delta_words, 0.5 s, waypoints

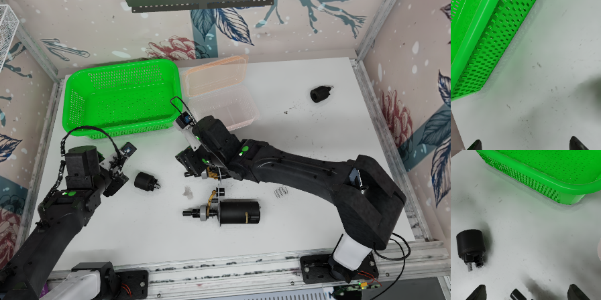R -113 707 355, -64 65 41, 63 15 76, 66. L -339 749 328, -12 74 66, 67 55 -50, 70. Camera 847, -1 89 45, 100 1 0

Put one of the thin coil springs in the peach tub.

R right 85 down 5 away 8 tipnear 5 cw 4 tipright 13 open 1 L right 16 up 12 near 8 tipnear 7 cw 8 tipleft 7 close 1
